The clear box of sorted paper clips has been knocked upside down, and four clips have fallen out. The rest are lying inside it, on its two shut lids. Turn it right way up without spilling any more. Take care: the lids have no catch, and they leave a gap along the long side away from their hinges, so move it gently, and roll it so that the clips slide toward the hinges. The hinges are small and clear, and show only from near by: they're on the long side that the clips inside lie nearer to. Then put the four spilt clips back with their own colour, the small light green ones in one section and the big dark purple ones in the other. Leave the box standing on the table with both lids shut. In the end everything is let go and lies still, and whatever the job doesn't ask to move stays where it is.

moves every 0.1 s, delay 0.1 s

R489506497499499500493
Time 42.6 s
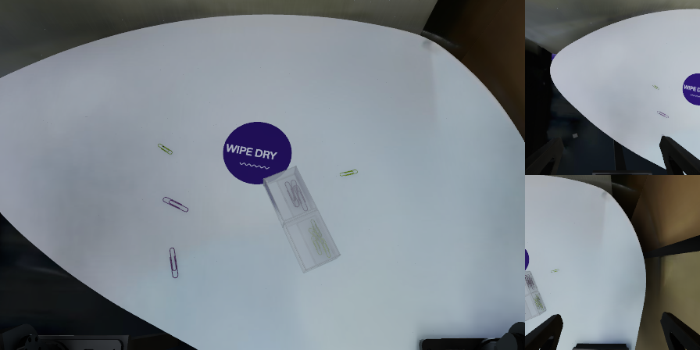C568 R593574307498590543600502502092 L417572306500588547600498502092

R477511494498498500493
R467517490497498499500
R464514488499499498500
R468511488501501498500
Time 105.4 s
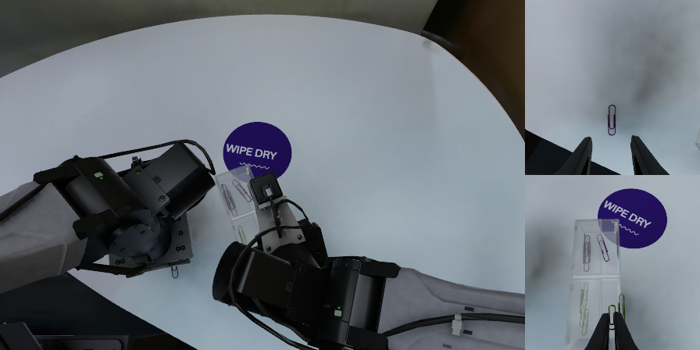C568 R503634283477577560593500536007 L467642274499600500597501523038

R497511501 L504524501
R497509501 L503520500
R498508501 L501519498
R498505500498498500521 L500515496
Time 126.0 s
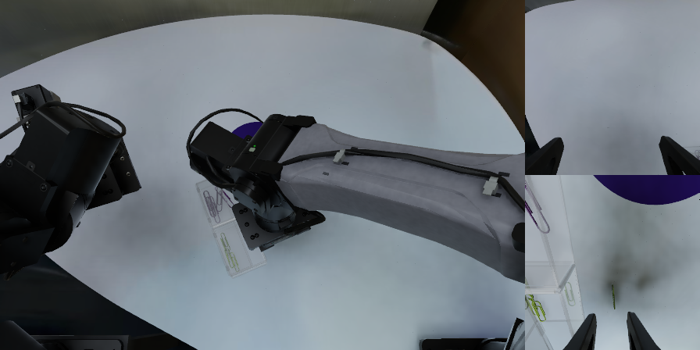C568 R507643283504600496591498541030 L442617302477577559594501535092

R499491505503497505500
R499491505503498505500
R499492504502498504500
R499495504502499503500
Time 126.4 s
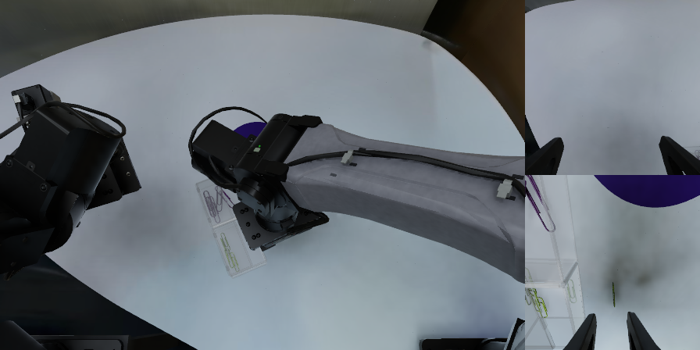C568 R507641284501600498590500543030 L442617302477577559594501535092

R500499502
hold
hold
hold
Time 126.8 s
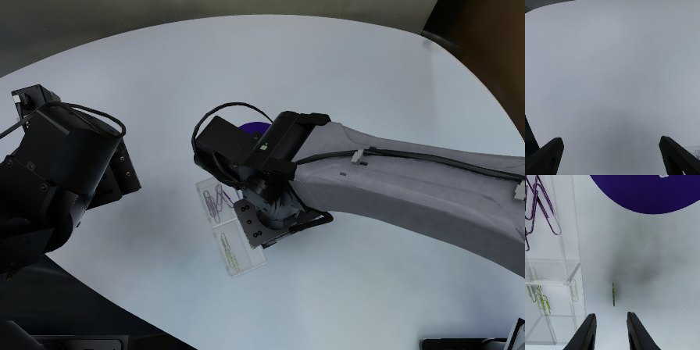C568 R506641285500600499590500543030 L442617302477577559594501535092

hold
R499508502500498500495
R498515503500497500495
R497519503499496500500
R498517502499497499500
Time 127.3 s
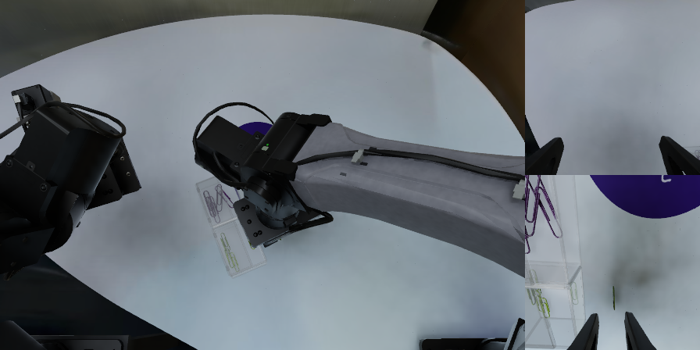C568 R506642285499600500589501545026 L442617302477577559594501535092

R499520501499498498500
R502523499498498497500
R503525498498499496500
R504525497497499496500
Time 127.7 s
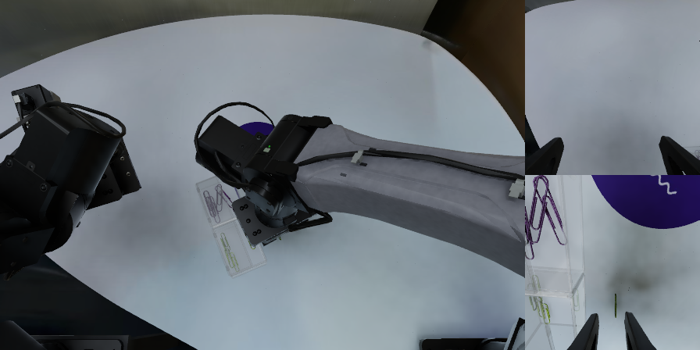C568 R505643286497600501588502547026 L442617302477577559594501535092

R505524496497500496500
R506524496497500496500
R506522496498500496500
R505519496498500497500
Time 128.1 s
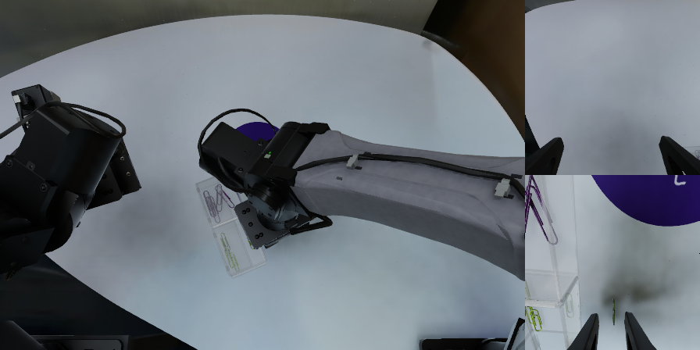C568 R506646286497600501588502547026 L442617302477577559594501535092

R504517497498500497495
R503514497498500497495
R502513498498500497494
R502513498498500497494
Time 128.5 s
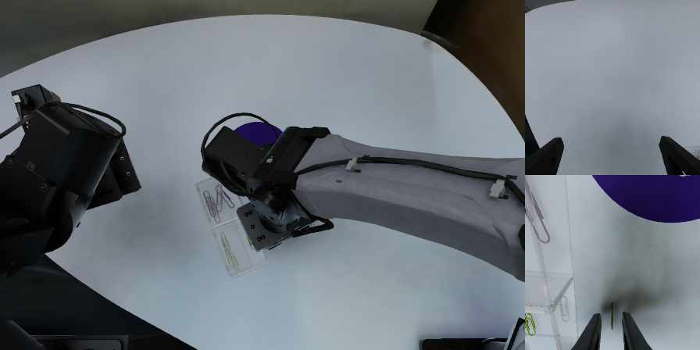C568 R507647285497600501588502547020 L442617302477577559594501535092

R503513498498500497494
R503512498498500497494
R502509498498500497494
R502506498499500498495
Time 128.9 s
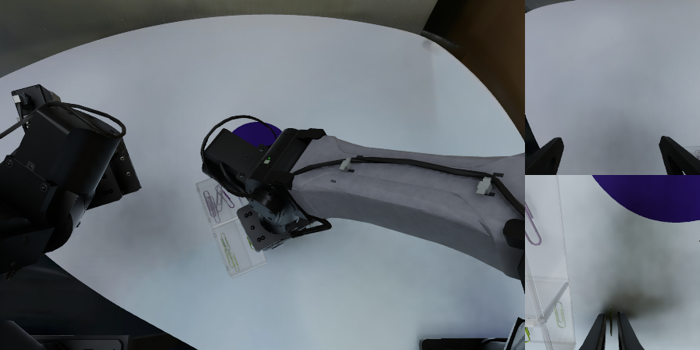C568 R507649285499600500588501547010 L442617302477577559594501535092

R501506498499500498495
R500506498499499499495
R499506497498499499495
R498506496
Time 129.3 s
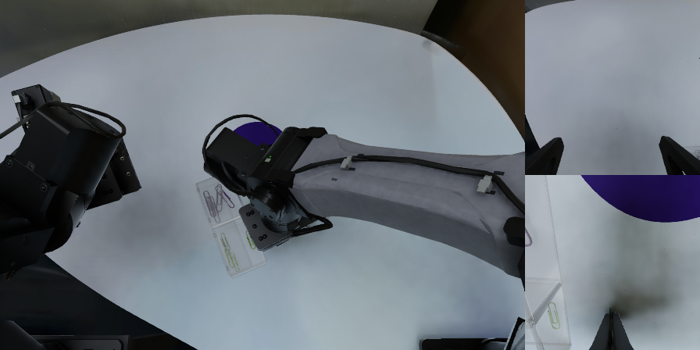C568 R508649286500600501588500547002 L442617302477577559594501535092

R498506496
R498505497
R498505497498500500507
R498505497
R498505497
R498505496
R498506496
R498505496
R498505496
R498506496
R498506497
R498505497
R498505496
R498505496
R498506496
R498493497
R498481497
R497473497506500503500
R497466498513500506500
R498460498520501509500
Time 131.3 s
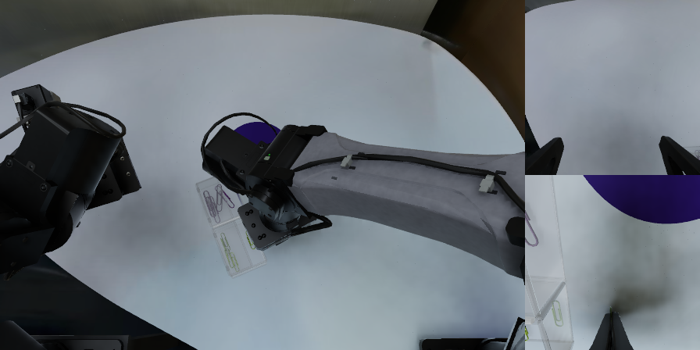C568 R508648285500600501588500547002 L442617302477577559594501535092

R494454502526503512500
R489452508530504515500
R488455511531505515500
R486457511531506516500
